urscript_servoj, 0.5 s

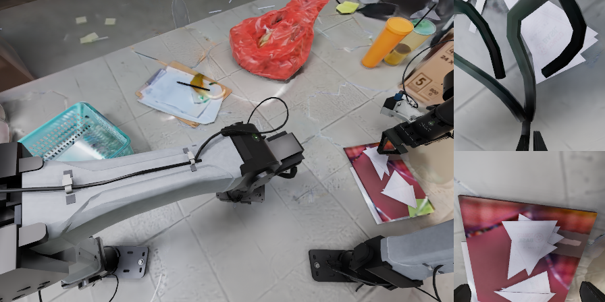R joints -28 106 84 -68 1 -46, 303 -470 90, -1 -1 -100, 32 -95 0, 92. L joints -64 112 90 -68 0 -59, 161 -22 82, -1 0 -100, -8 -100 0, 7. Camera 58 7 558, 43 0 -90, 2 -100 0
servoj([-0.4856, 1.8575, 1.4607, -1.1796, 0.0107, -0.8083]) # right
rq_move(2) # right
servoj([-1.1159, 1.9617, 1.5652, -1.1797, 0.0041, -1.0374]) # left
rq_move(236) # left

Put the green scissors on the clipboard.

rq_move(0) # right
servoj([-0.9368, 1.9677, 1.5875, -1.1826, -0.0085, -1.0375]) # left
rq_move(247) # left
